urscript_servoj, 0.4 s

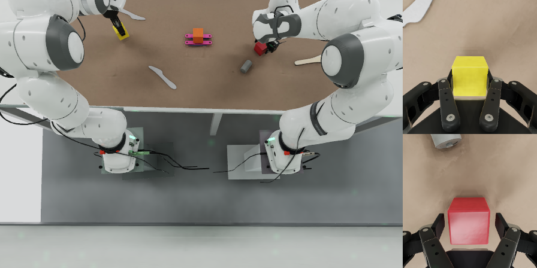R joints -4 1 17 -142 0 144 -113, 460 -292 30, -1 0 -100, 80 61 -1, 76. L joints -6 1 2 -132 -4 133 62, 513 399 73, -2 -3 -100, -87 -49 3, 51. Camera -216 12 1028, 22 -1 -97, 1 -100 1
servoj([-0.0624, 0.0167, 0.2973, -2.4733, -0.0023, 2.5066, -1.9745]) # right
rq_move(33) # right
servoj([-0.0994, 0.0210, 0.0269, -2.2998, -0.0647, 2.3297, 1.0842]) # left
rq_move(108) # left

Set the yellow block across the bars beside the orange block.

servoj([-0.0603, 0.0037, 0.2971, -2.4797, 0.0003, 2.5022, -1.9769]) # right
rq_move(35) # right
servoj([-0.1687, 0.0247, -0.0444, -2.2896, -0.0075, 2.3421, 1.0097]) # left
rq_move(225) # left
